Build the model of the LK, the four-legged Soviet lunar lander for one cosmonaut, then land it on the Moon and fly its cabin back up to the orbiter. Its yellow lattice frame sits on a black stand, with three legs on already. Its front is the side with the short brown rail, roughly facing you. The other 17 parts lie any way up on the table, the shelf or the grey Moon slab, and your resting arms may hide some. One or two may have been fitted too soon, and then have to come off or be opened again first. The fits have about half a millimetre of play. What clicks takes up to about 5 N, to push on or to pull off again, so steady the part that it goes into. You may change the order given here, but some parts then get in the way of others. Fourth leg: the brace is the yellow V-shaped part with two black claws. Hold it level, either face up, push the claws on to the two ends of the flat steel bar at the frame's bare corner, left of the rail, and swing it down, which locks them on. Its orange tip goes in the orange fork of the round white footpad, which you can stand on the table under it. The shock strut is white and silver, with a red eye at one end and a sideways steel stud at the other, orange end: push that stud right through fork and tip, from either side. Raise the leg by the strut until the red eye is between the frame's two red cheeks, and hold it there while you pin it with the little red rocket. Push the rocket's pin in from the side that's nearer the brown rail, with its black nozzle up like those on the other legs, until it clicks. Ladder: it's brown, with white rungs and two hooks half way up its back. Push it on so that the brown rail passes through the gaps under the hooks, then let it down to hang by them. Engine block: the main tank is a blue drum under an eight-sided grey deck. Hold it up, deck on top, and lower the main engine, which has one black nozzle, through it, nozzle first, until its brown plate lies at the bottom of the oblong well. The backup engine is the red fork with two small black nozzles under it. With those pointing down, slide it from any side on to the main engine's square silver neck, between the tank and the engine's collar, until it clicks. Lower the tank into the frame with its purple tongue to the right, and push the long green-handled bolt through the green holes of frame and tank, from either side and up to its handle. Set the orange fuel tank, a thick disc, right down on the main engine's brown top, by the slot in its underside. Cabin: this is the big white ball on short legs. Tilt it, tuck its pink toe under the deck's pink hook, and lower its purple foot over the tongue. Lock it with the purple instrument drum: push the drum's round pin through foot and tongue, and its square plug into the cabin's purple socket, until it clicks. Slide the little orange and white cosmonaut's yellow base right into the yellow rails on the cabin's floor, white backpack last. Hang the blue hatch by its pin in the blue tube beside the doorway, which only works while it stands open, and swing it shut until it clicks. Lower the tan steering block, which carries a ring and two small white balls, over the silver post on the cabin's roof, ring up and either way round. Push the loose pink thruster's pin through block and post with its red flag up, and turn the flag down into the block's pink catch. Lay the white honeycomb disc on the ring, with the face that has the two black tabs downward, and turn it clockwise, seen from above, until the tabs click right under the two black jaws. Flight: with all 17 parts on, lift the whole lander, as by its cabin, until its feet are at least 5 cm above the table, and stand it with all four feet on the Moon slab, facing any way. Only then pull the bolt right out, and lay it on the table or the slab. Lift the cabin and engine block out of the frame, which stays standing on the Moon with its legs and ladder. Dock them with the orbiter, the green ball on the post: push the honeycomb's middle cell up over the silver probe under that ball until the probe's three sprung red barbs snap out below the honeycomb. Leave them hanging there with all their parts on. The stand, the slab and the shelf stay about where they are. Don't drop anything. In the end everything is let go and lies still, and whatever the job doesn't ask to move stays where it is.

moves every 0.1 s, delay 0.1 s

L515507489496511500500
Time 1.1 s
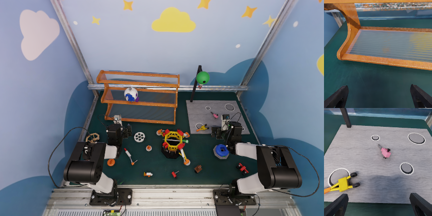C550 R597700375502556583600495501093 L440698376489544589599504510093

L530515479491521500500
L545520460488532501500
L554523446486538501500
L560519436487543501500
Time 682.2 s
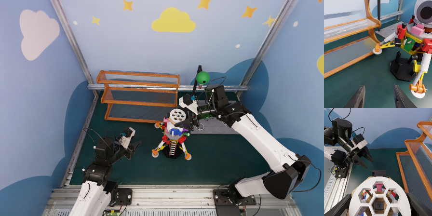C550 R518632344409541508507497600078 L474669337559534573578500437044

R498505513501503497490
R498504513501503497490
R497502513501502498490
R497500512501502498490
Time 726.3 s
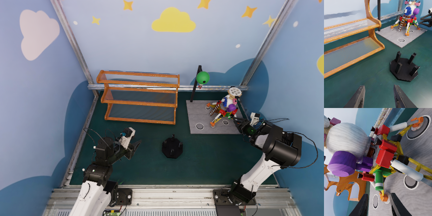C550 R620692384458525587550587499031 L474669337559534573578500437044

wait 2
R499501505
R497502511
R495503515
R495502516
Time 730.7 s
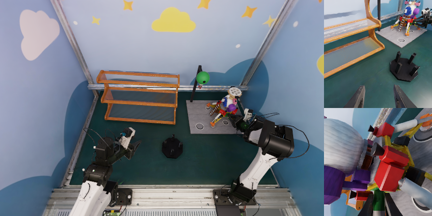C550 R615695394459525588550587499015 L474669337559534573578500437044

R498501483
R498501480
R497501478
R497501482
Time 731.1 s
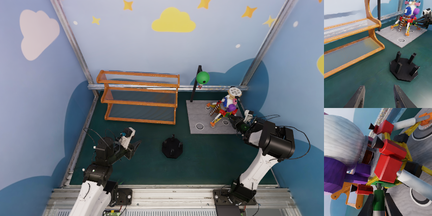C550 R615695391459524588550587499015 L474669337559534573578500437044

R498501484
R498501485
R498501484
R498501484
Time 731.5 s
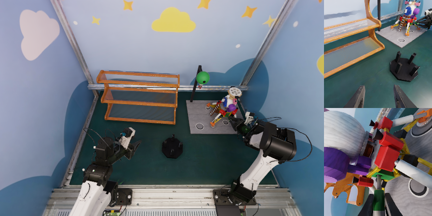C550 R615695388459524588550587500015 L474669337559534573578500437044

R498501484
R498501484
R498501487
R498501490
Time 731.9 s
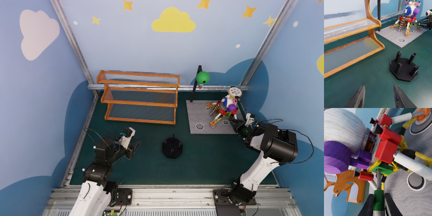C550 R615695385459524588550587500015 L474669337559534573578500437044

R498501492
R498500492
R498501492
R498501492
R498500493
R498500493
R498500493
R498501493
R498500493
R498501494
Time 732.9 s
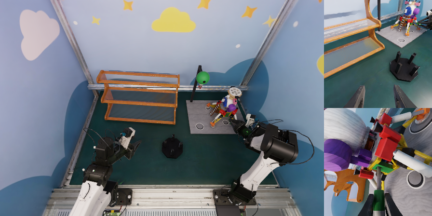C550 R615695384459524588550586500015 L474669337559534573578500437044

R499501495
R498500495
R498501495
R498501495
R498500495
R498501495
R498501495
R498500495
R498501495
R498501495
R498500491
R498500486
R498500482
R498500482
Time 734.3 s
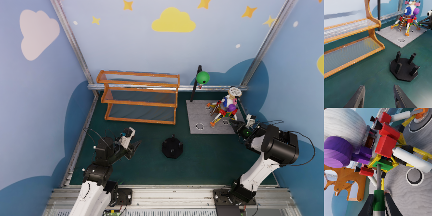C550 R615695382459525588550587499015 L474669337559534573578500437044

R498501482
R498501483
R498501482
R498501482
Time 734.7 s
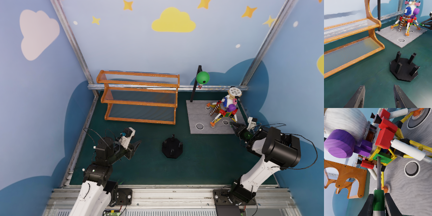C550 R615695377459524588550587499015 L474669337559534573578500437044

R497501482
R497501482500500500490
R497501482
R498501482
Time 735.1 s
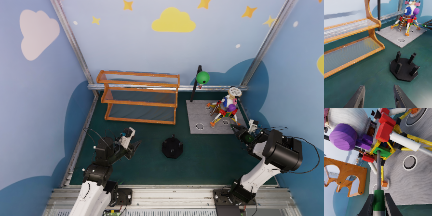C550 R615695373460524588550587499015 L474669337559534573578500437044

R498501487
R498500488
R498500489
R498500488
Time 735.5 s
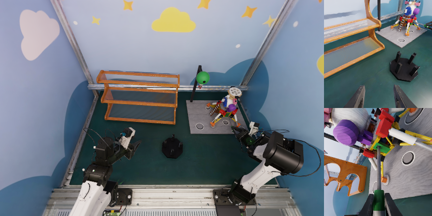C550 R615695369460524588550587499015 L474669337559534573578500437044

R498500488
R499499488
R499498488
R498497491
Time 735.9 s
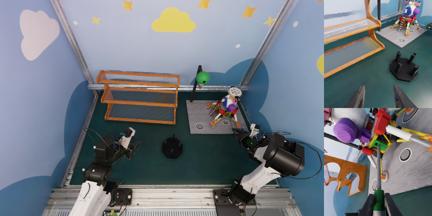C550 R616696366461525588549587497015 L474669337559534573578500437044

R497496494
R496497496
R497497496
R497497497
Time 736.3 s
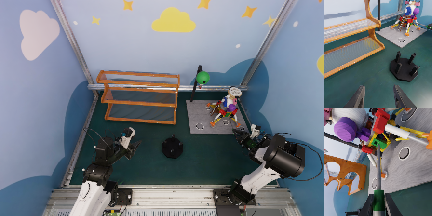C550 R616696366460525588549587497015 L474669337559534573578500437044

R497497497
R497497497
R497497497
R497496497
R497496497
R498496498
R499497498
R499497498
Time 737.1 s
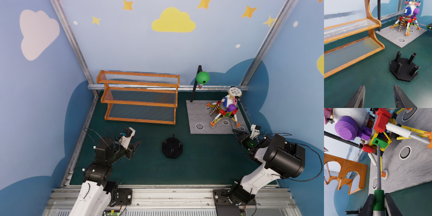C550 R615696365460525588550587498015 L474669337559534573578500437044

R499497498
R499497498
R499497498
R499497498
R499497499
R499497499
R499498499
R499498499
R499498499
R491503492501495494490
R484508485501491489490
R478510478503488483490
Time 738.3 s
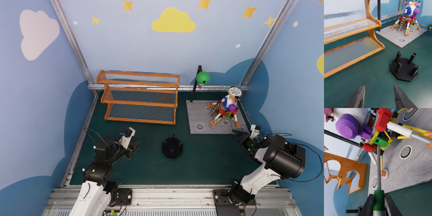C550 R614696364458526587553585500015 L474669337559534573578500437044

R475511475504486479490
R469508477508483472490
R464504479511481466490
R453507486513477463490
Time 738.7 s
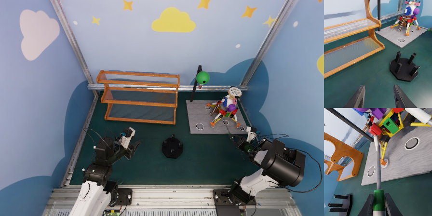C550 R606697357454531583571568515015 L474669337559534573578500437044

R446512491514475461490
R441520497513474461490
R440523500513475461490
R438516507518474463490
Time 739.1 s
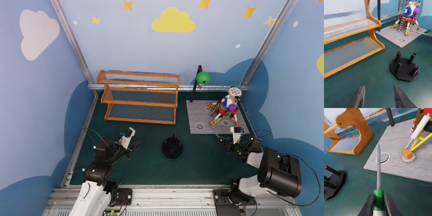C550 R585701354441540571581536547015 L474669337559534573578500437044

R438508513522474465490
R445514512519477473490
R452522510513481480490
R474526508506490487490
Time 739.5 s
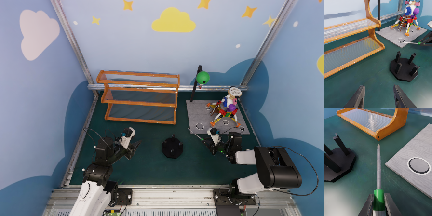C550 R564707353433548556567506574015 L474669337559534573578500437044

R490525506502497492490
R500513507503501496490
R502505508503501498490
R501499506503501499490
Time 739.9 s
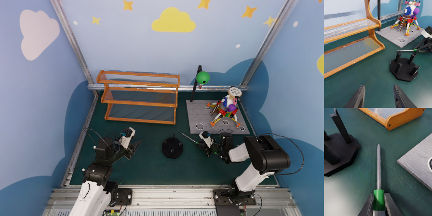C550 R561713353433552554564503577015 L474669337559534573578500437044

R500500505
R500501504
R500501503
R500501503
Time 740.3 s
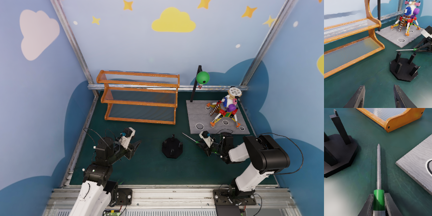C550 R561713354433551554564501577015 L474669337559534573578500437044

R500502503
R500502503
R500502503
R500502503
R500502503
R500502503
R500501502
R500499502
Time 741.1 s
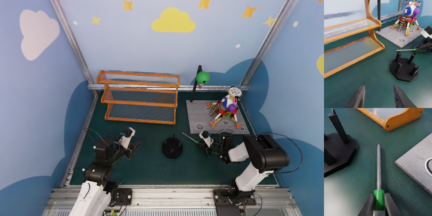C550 R561714354434552555564501577015 L474669337559534573578500437044

R500498502
R500499502
R500499502
R499500503
R499502504502500500490
R499505503
R500506502501500500490
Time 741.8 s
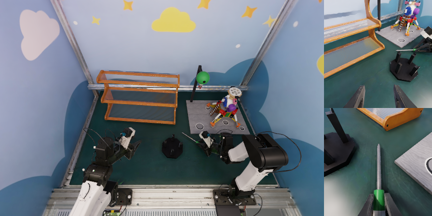C550 R561715355434552555564501576015 L474669337559534573578500437044

R500506500
R499503500
R499502499
hold
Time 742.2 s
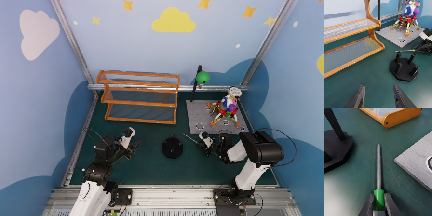C550 R561716355434551556564500576015 L474669337559534573578500437044

R500502498
R500502497
R500503497
R499502497
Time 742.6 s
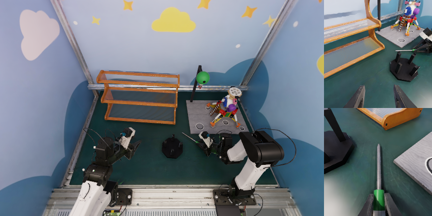C550 R561716355434551556564499576015 L474669337559534573578500437044

R499502497
R499502497
R500502497
R500502497
R500502497
R499502497
R499502497
R500502497
R500502497498500500521
R500502497498500500521
R499502497498500500517
R500502497
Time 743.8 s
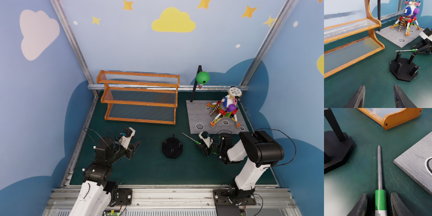C550 R561716355434551556564499576035 L474669337559534573578500437044

R500502497
R500502497
R499504495
R499505494497499500500
R501504491496498500500
R502503489496498500500
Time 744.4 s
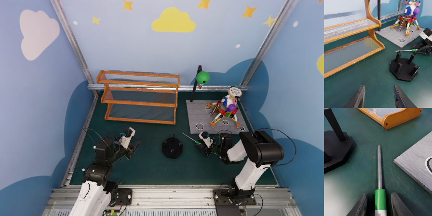C550 R561716355434551555564500577035 L474669337559534573578500437044

R504501485495497500500
R507500482495498500500
R510497479494498501500
R511496477493499502500
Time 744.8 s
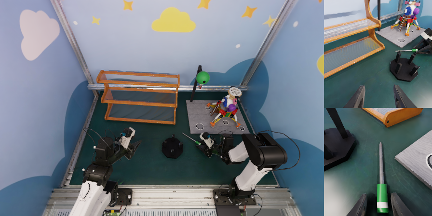C550 R563715352434553554564500577035 L474669337559534573578500437044

R519485488496504503500
R526475497500509504500
R537458515507517504500
R544446528512522504500
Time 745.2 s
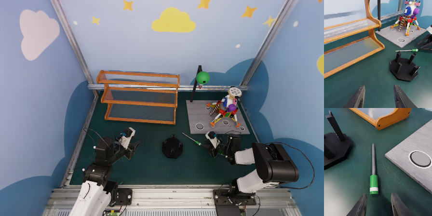C550 R572706354440549563571497570035 L474669337559534573578500437044

R546437538515525506500
R549431547518527507500
R551426550522528508505
R553421551526529510505
